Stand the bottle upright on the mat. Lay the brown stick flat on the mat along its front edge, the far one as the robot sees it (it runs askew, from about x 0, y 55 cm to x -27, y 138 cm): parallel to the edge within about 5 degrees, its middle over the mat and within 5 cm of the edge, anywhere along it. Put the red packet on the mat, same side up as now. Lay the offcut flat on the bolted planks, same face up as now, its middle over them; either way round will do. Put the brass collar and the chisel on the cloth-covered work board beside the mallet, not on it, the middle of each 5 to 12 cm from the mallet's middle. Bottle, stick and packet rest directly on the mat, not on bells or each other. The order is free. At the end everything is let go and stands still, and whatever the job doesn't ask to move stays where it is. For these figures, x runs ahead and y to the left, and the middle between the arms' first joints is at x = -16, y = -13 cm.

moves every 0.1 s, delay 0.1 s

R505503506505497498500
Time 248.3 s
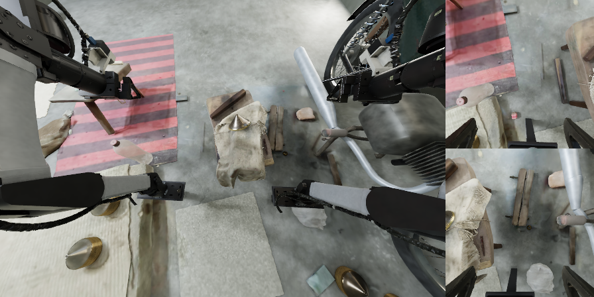C566 R594578326501587549600501496093 L417578334499588547600502498093

R511505513511494495500
R519518510513495494500
R524523506516495493500
R531534500516497492482
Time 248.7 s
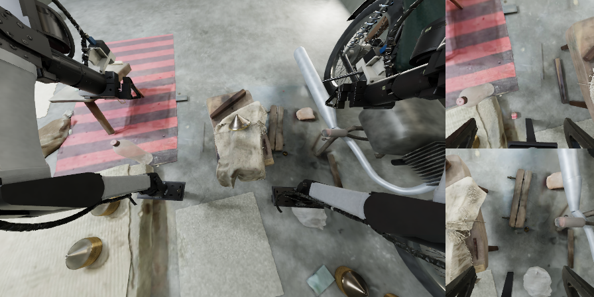C566 R599587326503585552600498497093 L417578334499588547600502498093

R537541498516497490482
R541546497515498489480
R543547498515498487489
R545546498515497485494
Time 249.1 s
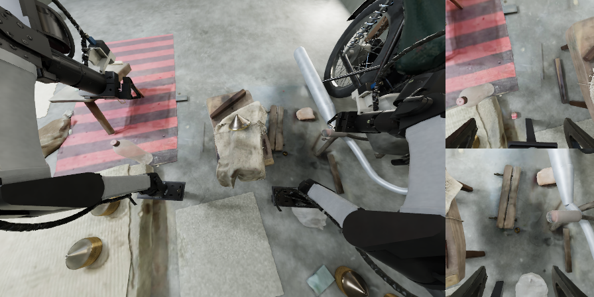C566 R612608318510582556599494491066 L417578334499588547600502498093

R546544499516497483500
R549542499516497481500
R551540499516497480500
R553540497515497479500
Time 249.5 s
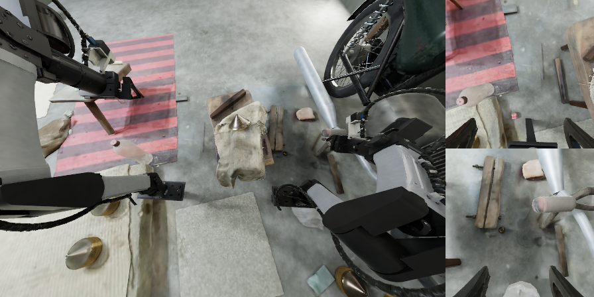C566 R625630312520577561598485486066 L417578334499588547600502498093

R553541496513497479500
R551538495512496479500
R550534495512496479500
R549533494511496480500
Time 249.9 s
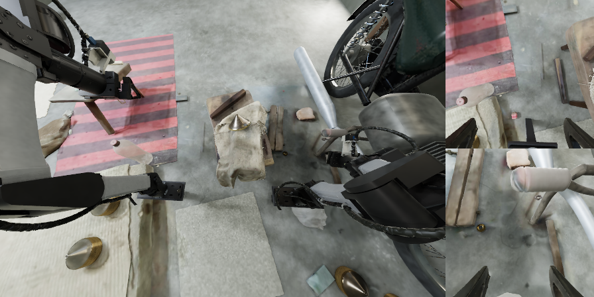C566 R637652305528573563596480481066 L417578334499588547600502498093

R547534492510496481500
R546537490510495482500
R546540488509495483500
R547544487509495485500
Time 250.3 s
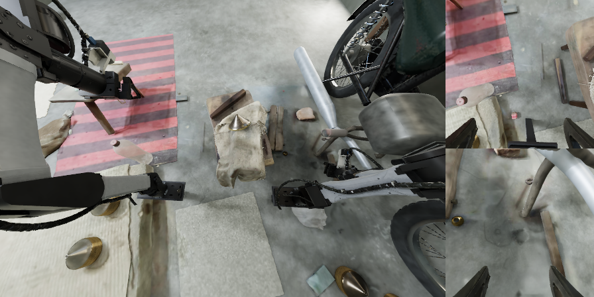C566 R647672297531570565595478478066 L417578334499588547600502498093

R548548486509495488500
R544550485509496495500
R539552485508497503500
R546539491507497502500
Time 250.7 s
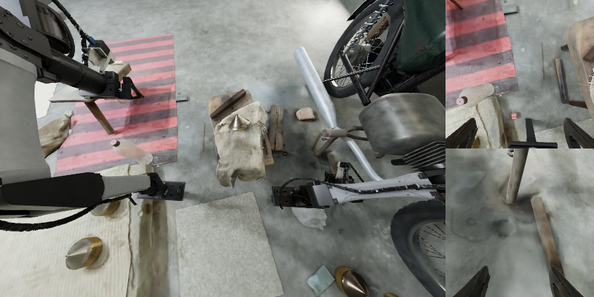C566 R663692290535565568594475475066 L417578334499588547600502498093

R550530495506498501500
R537525504505498501500
R523527510504499502500
R505526510502499504500
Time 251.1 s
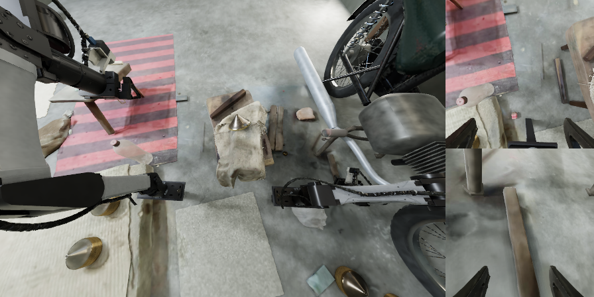C566 R682700288539561569592470474066 L417578334499588547600502498093

R499523508501500504500
R497513507
R498507505
R497505504
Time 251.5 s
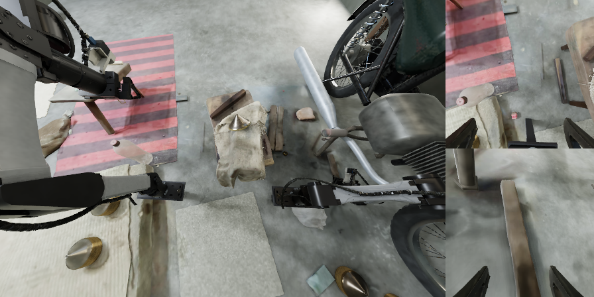C566 R683705290538562569592472474066 L417578334499588547600502498093

R497505504
R497505504
R497504504
R496504503
R497502502
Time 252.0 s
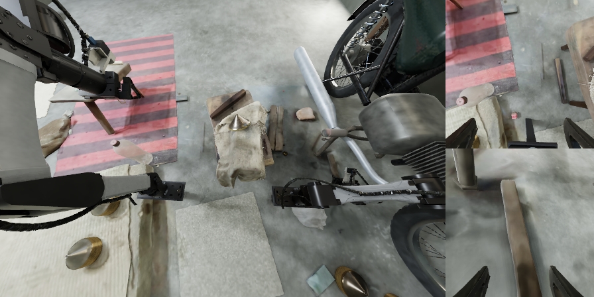C566 R682706290537562569593473474066 L417578334499588547600502498093

hold
hold
hold
hold
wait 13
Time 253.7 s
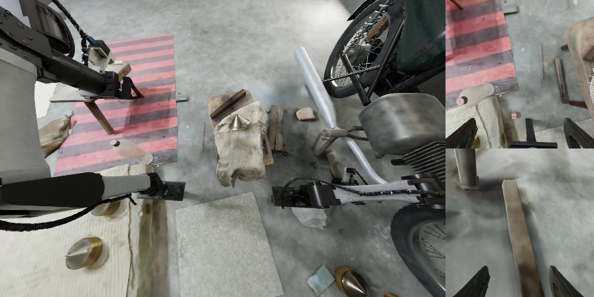C566 R682706290537562569593474474066 L417578334499588547600502498093

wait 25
R502503500500501501500
R504505501500502502500
R505506501500502502500
R508506501500503502500
R510506501500503502500
R510507500499503502500
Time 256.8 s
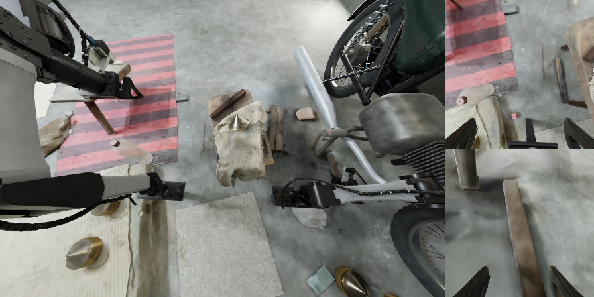C566 R683707291537562570593475474066 L417578334499588547600502498093

R509508500499503502500
R508509500499504502500
R508509500499504502500
R508509500498504501500
